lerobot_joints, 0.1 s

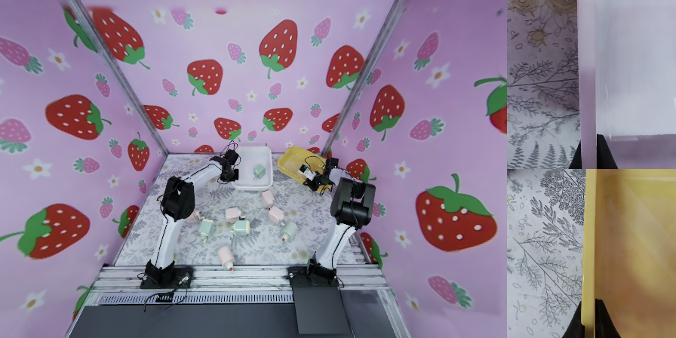R joints -19 119 83 -36 -30 -66, 452 -370 56, 41 39 -82, 76 -64 8, 7. L joints -28 138 117 -49 -4 -26, 490 65 48, 32 -10 -94, -3 -100 9, 7. Camera -53 -57 801, 64 0 -77, -1 -100 0
{"right_j1.pos": -18.9, "right_j2.pos": 118.6, "right_j3.pos": 82.7, "right_j4.pos": -36.3, "right_j5.pos": -30.1, "right_j6.pos": -65.5, "right_grip.pos": 7, "left_j1.pos": -27.5, "left_j2.pos": 137.6, "left_j3.pos": 116.8, "left_j4.pos": -49.4, "left_j5.pos": -3.7, "left_j6.pos": -25.6, "left_grip.pos": 7}

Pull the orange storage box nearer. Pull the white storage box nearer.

{"right_j1.pos": -17.8, "right_j2.pos": 123.0, "right_j3.pos": 91.7, "right_j4.pos": -50.5, "right_j5.pos": -34.6, "right_j6.pos": -80.3, "right_grip.pos": 0, "left_j1.pos": -24.6, "left_j2.pos": 128.5, "left_j3.pos": 104.4, "left_j4.pos": -41.3, "left_j5.pos": -2.8, "left_j6.pos": -22.2, "left_grip.pos": 0}
